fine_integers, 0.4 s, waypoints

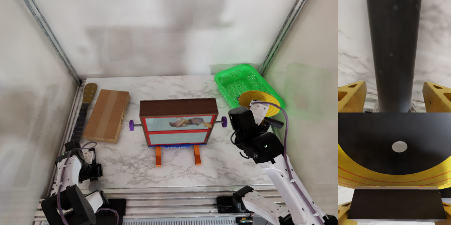R 267 -311 333, 73 -46 -50, -50 -86 6, 72. L 134 372 36, -1 -1 -100, 24 -97 1, 53. Camera -104 1 986, 52 0 -85, -2 -100 -1
26696,-31141,33276,24067,-5979,13630,7182,13406,37202,3631,31115,3795,-160,5305

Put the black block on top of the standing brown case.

29342,-17854,39741,27012,-631,15370,6104,13406,37202,3631,31115,3795,-160,5386
